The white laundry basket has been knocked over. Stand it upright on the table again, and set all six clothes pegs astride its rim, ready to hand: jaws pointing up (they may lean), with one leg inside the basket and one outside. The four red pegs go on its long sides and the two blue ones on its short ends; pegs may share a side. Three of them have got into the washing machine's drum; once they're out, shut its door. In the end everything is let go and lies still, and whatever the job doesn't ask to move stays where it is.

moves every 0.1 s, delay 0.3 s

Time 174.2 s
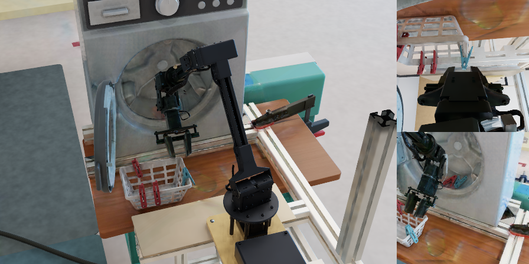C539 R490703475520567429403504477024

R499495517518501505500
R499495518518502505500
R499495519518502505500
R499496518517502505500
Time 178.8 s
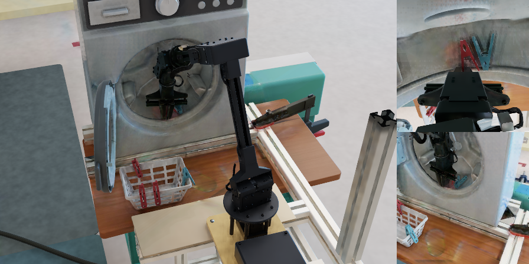C539 R480701509493600506401494484002

R524499479502486499500
R520499486501491499500
R521500487501491500500
R525502483502486500500
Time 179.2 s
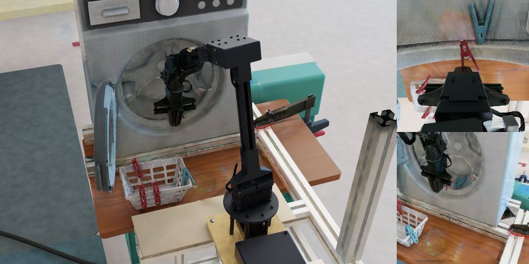C539 R486700497494600504404496472002

R520500487501492500500
R519505489501493500500
R523513487502487499500
R521512488501491499500
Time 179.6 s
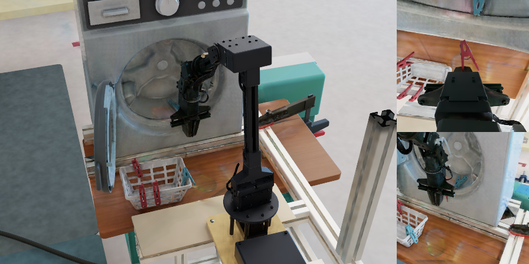C539 R495701490496600502410497456002

R517517494501494500500
R515524499502492500500
R515528497500493499500
R510520496499496499500
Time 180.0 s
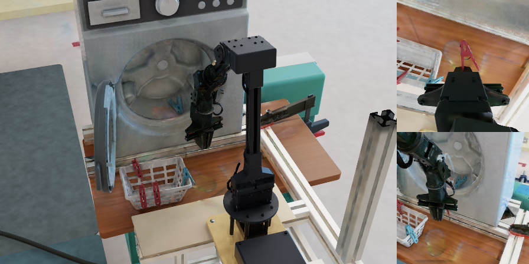C539 R503706485497600501418498443002

R508516498500498500500
R507515501501497500500
R507516500500497500500
R506513500
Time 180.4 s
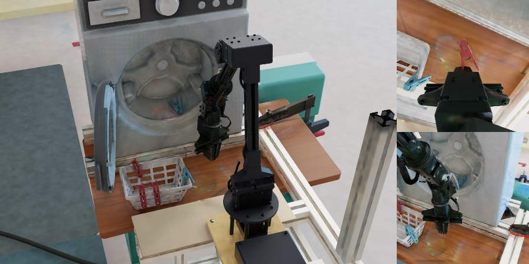C539 R507714485498600502423499436002

R505511500500499500500
R504509500
R503508500501498500500
R503507501
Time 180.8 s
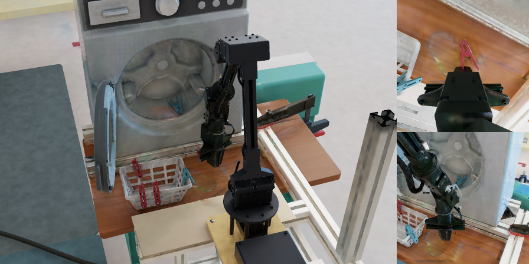C539 R510719484498600501426499433002

R504508501
R504507500501499500500
R503504500
R502502501
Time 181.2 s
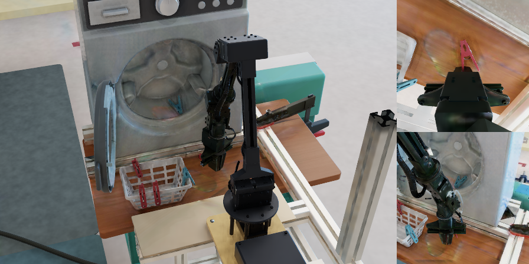C539 R510722484498600501427499431002

R501501501
R501500502
R501500502
hold
